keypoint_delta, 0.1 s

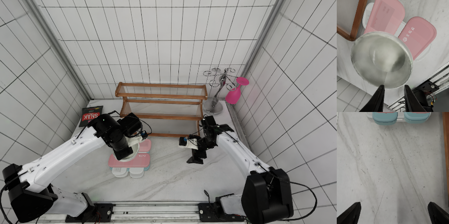R 103 670 297, -57 82 0, 1 1 100, 92. L -202 596 271, -10 98 15, 52 18 -84, 31. Camera 791, 0 76 65, 100 0 0

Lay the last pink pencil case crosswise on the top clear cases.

R500500500500500496500500505 L461494500524505459487496532
